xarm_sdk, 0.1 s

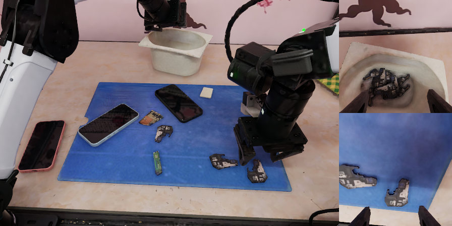R 149 -172 50, 3 2 -100, 13 -99 -1, 61. L 570 17 145, 63 -32 -71, -21 -95 24, 75. Camera -154 -1 445, 74 3 -68, 4 -100 0
right.set_servo_cartesian([149.3, -171.8, 50.1, -179.2, -1.7, 7.2])
right.set_gripper_position(562)
left.set_servo_cartesian([570.3, 17.5, 144.9, 161.4, -41.7, -0.2])
left.set_gripper_position(684)

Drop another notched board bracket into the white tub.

right.set_servo_cartesian([133.9, -180.6, 40.9, -180.4, 0.5, 7.4])
right.set_gripper_position(569)
left.set_servo_cartesian([575.1, 15.3, 151.7, 160.0, -43.2, 0.7])
left.set_gripper_position(691)
